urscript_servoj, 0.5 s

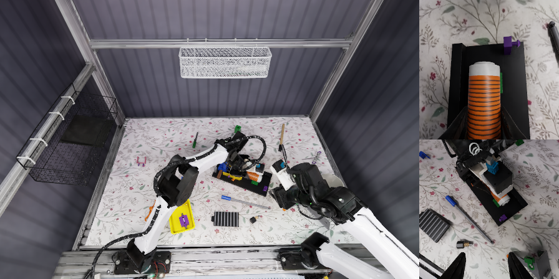R joints 31 45 48 -55 2 1, 193 -190 187, 53 29 -80, 48 -87 0, 52. L joints -43 134 110 -41 30 69, 336 -127 54, -9 -59 -80, -88 42 -21, 37. Camera -123 62 872, 63 -1 -78, -2 -100 0
servoj([0.5394, 0.7831, 0.8362, -0.9656, 0.0306, 0.0259]) # right
rq_move(116) # right
servoj([-0.7538, 2.3386, 1.9113, -0.7230, 0.5244, 1.2089]) # left
rq_move(157) # left

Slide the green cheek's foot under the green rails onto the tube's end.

rq_move(115) # right
servoj([-0.7350, 2.3263, 1.8858, -0.7075, 0.5284, 1.2192]) # left
rq_move(255) # left
